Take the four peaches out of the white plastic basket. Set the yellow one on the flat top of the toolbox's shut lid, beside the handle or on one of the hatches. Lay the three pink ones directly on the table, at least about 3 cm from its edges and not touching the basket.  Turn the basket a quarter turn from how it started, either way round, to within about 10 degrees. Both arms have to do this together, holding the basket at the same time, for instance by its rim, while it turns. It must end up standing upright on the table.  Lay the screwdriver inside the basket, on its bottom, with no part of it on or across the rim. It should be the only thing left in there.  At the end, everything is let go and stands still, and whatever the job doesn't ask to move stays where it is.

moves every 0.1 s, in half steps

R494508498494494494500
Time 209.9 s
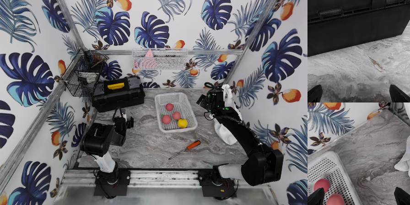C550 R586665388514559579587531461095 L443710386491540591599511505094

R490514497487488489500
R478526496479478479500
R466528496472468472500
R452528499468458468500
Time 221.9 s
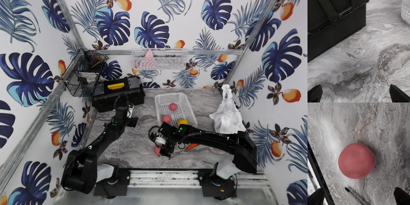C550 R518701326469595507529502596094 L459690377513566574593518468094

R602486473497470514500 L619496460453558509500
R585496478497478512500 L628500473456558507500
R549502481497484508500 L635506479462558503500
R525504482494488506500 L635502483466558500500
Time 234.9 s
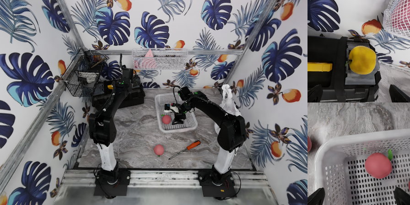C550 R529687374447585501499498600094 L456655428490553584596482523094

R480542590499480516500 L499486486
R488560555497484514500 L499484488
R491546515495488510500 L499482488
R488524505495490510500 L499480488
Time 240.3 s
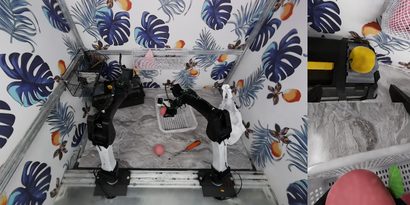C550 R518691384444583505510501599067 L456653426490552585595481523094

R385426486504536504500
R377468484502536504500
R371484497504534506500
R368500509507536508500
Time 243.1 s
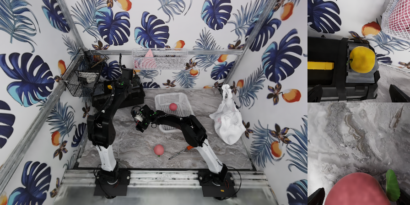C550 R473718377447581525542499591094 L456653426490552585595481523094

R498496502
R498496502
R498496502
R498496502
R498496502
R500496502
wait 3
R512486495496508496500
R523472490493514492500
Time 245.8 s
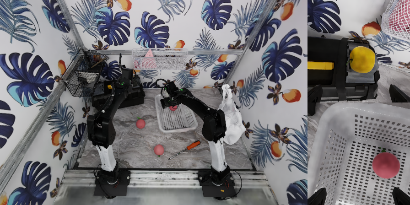C550 R526690404484588545594500534090 L456653426490552585595481523094

R596514552510542503500
R568538527506536502500
R537526507504524500500
R514504501506514502500
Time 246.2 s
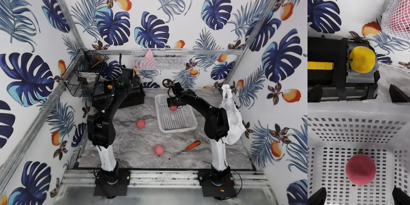C550 R540697410493587548599499516090 L456653426490552585595481523094

R506486504508508501500
R506486500506506502500
R506488496
R508490493
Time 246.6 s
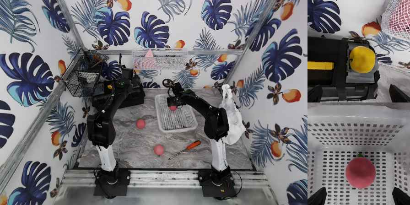C550 R540697411493586550599500514090 L456653426490552585595481523094

R506488494
R504482496
R500478500
R500482500
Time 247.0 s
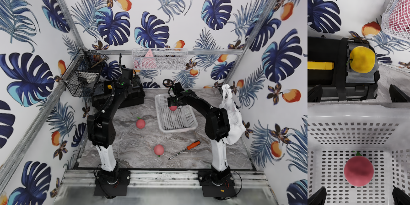C550 R541695411494586551599500512090 L456653426490552585595481523094

R498494500
hold
R498506498
R498506498
R498506498
R498506498
R500506498
R500506500
R500506500
R500506500
R497524510500500500500
R493542521502500502500
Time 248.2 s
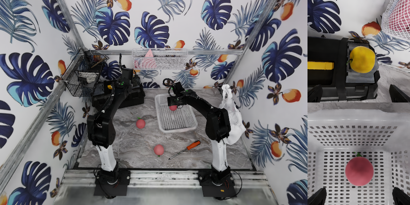C550 R540694411493585552599500513090 L456653426490552585595481523094

R494570528
R494598532
R498606528
R502596524
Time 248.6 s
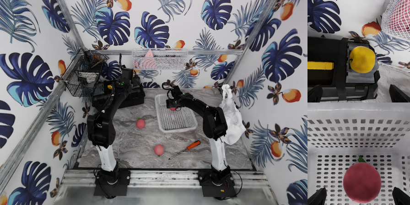C550 R539706413493585552599500513090 L456653426490552585595481523094

R502570522498500500500
R500552522
R499542518
R503540514498498500500
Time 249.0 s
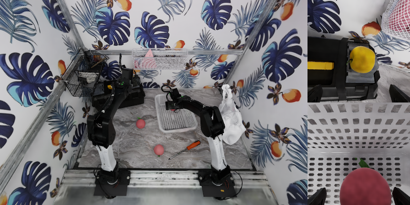C550 R538712415493585552599500513090 L456653426490552585595481523094

R505536510496498498495
R506536506496498498495
R506532506496498498494
R506526506496500498494
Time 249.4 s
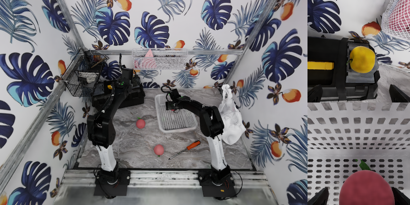C550 R538713416493585553599500513083 L456653426490552585595481523094

R506526506496500498494
R508526503496500498494
R508524503496500498494
R506520504496500500494
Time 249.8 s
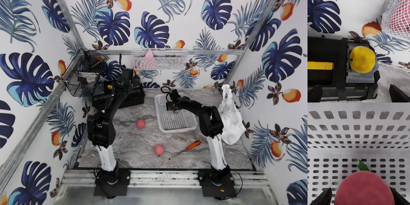C550 R538716416494586551599499513074 L456653426490552585595481523094

R506512506498500500494
R502502506500500502494
R498494504502498502494
R494492504502498502494
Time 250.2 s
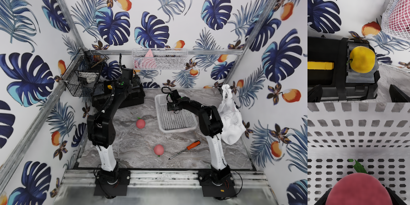C550 R539717416494586551599499513066 L456653426490552585595481523094

R494492502502498502494
R496494502502500502494
R496494500502500502494
R498494500502500500494
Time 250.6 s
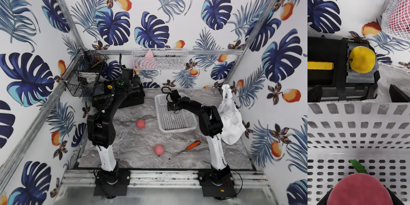C550 R539717416493586551599500513062 L456653426490552585595481523094

R498494500500500500495
R500496500500500500507
R500496500
R503482492496502498500
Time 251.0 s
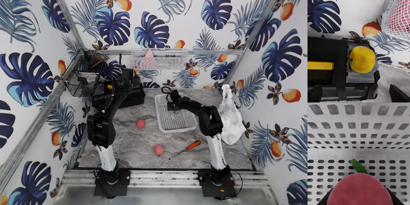C550 R539717416493586551599500513062 L456653426490552585595481523094

R507470485492506497500
R513434481490512497500
R521404479490516497500
R537378479490524497500
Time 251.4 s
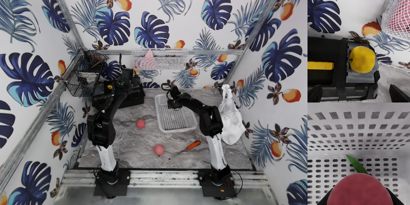C550 R539709416495588548600500510062 L456653426490552585595481523094

R553358480490530495500
R579358486494538496500
R606374491496544496500
R642426492492550495500
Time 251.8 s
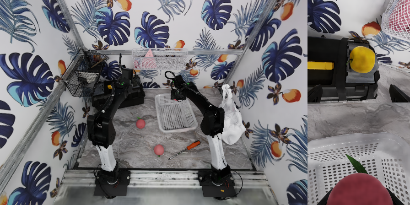C550 R546687419500586551600503495062 L456653426490552585595481523094

R656458495492554495500
R660488499494552494500
R655500503498550494500
R647510506504548496500
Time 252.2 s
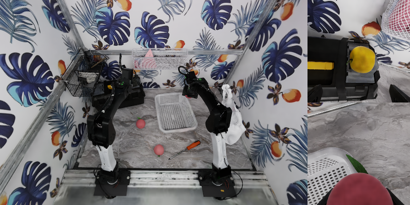C550 R571686421513588546595502470062 L456653426490552585595481523094

R645520508506546496500
R631536511512544495500
R622542518516542495500
R595558515516536495500
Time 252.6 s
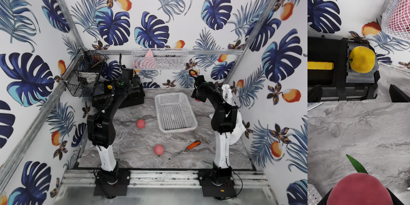C550 R589695422523588541588500452062 L456653426490552585595481523094

R573566515516530495500
R549566511514522495500
R533564508512516495500
R523552506510512495500
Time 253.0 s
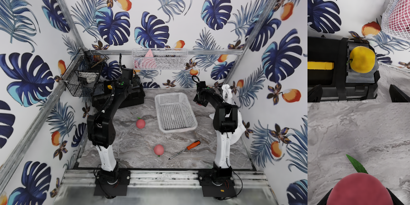C550 R597709422528587541582501443062 L456653426490552585595481523094

R520550505506510496500
R518544501502508496500
R518546497500508496500
R517548491496508494500
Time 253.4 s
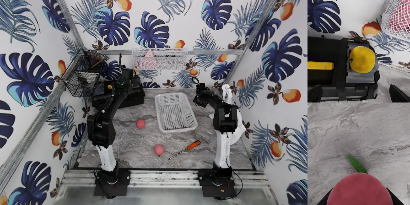C550 R597712424528585544581503442062 L456653426490552585595481523094

R517548487494508494500
R517538487494508494500
R517532487494506494500
R517526487494506494533
